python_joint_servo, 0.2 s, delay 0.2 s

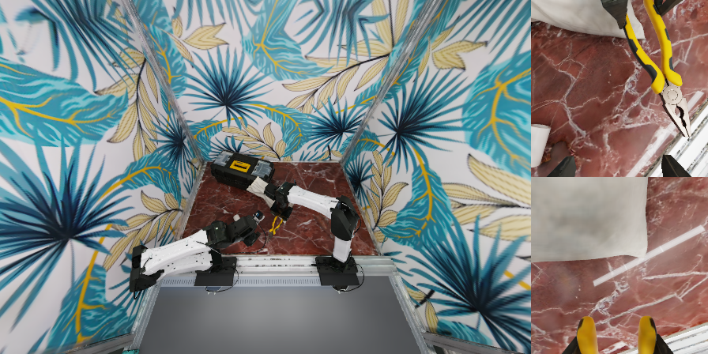R joints 51 109 89 -71 -1 81, 218 -27 110, -5 1 -100, -50 -87 2, 48. L joints -66 48 43 -50 -12 -16, 126 108 168, 40 -42 -81, -72 -69 0, 60. Camera -120 59 891, 62 0 -78, 0 -100 0
right.servo_j([0.895, 1.898, 1.548, -1.233, -0.020, 1.422])
right.gripper.move(0.048)
left.servo_j([-1.148, 0.838, 0.748, -0.871, -0.202, -0.279])
left.gripper.move(0.060)

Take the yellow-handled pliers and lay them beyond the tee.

right.servo_j([0.952, 1.969, 1.676, -1.289, 0.022, 1.744])
right.gripper.move(0.002)
left.servo_j([-1.212, 0.930, 0.781, -0.919, -0.218, -0.362])
